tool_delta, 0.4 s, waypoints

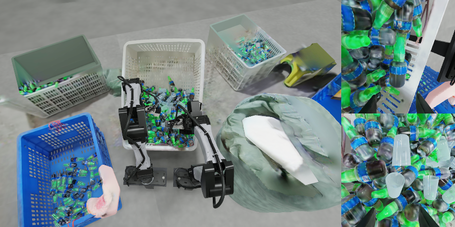R 68 868 426, -34 87 37, 0 -39 92, 49. L -141 881 445, 11 93 -35, 12 -36 -92, 45. Camera 1304, 2 87 50, 100 -2 0

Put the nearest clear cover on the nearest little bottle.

R505499502501503498499 L502500506499500503499
